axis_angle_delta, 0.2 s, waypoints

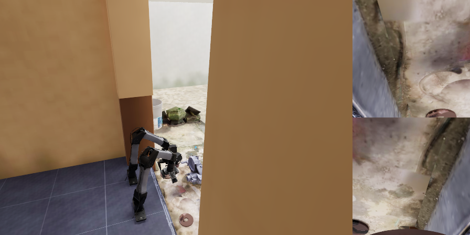R 286 35 193, -5 27 -96, -99 -15 1, 92. L 284 117 197, -6 -28 -96, 99 -12 -2, 90. Camera -87 -1275 1357, 29 86 -42, 95 -32 0

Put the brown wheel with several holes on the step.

right position: -3.8 0.9 3.5; rotation: 0.97 -0.19 0.17 11.0; gripper: 8.5
left position: -4.0 -4.4 2.6; rotation: -0.95 -0.22 -0.21 9.5; gripper: 8.5
